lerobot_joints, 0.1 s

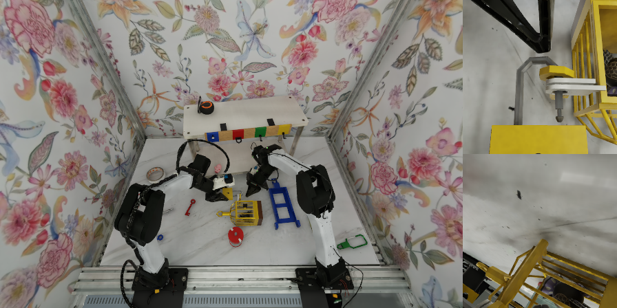R joints 25 130 105 -74 -38 27, 321 -36 66, -38 51 -77, -19 -86 -47, 0. L joints -21 104 65 -31 41 58, 317 65 83, 1 -70 -71, -100 -4 2, 54. Camera -110 31 878, 64 1 -77, 0 -100 -1
{"right_j1.pos": 25.3, "right_j2.pos": 129.9, "right_j3.pos": 104.9, "right_j4.pos": -73.6, "right_j5.pos": -38.2, "right_j6.pos": 27.5, "right_grip.pos": 0, "left_j1.pos": -21.5, "left_j2.pos": 103.6, "left_j3.pos": 65.2, "left_j4.pos": -31.1, "left_j5.pos": 40.9, "left_j6.pos": 57.9, "left_grip.pos": 59}

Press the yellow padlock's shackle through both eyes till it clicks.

{"right_j1.pos": 25.5, "right_j2.pos": 129.9, "right_j3.pos": 104.9, "right_j4.pos": -73.3, "right_j5.pos": -39.2, "right_j6.pos": 27.4, "right_grip.pos": 0, "left_j1.pos": -21.5, "left_j2.pos": 103.6, "left_j3.pos": 65.2, "left_j4.pos": -31.1, "left_j5.pos": 40.9, "left_j6.pos": 57.9, "left_grip.pos": 15}
